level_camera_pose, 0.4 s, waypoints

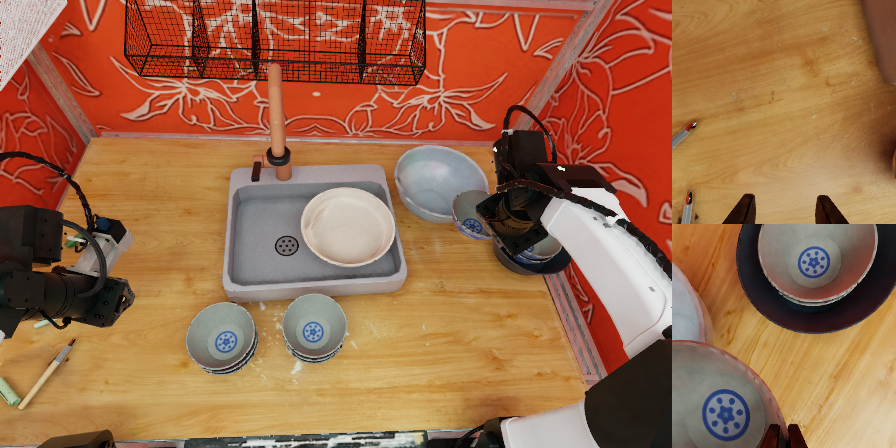R 343 545 363, 31 90 32, 50 14 -86, 6. L -314 572 229, 9 92 38, 98 0 -22, 34. Camera 717, 5 83 56, 100 -7 0
R586636341531590532550514414006 L422643307509592538598500478034

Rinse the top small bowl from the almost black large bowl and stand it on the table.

R567633346515587547574522436000 L422643307509592538598500479034
